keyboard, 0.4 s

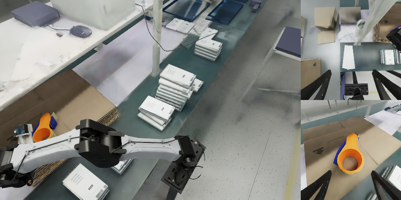R -397 658 324, -18 55 82, 97 -4 24, 93. L -468 412 -116, -40 87 30, 58 -1 81, 94. Camera 834, 1 77 63, 100 -1 0

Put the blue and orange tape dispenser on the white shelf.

R> a3 f21 w17
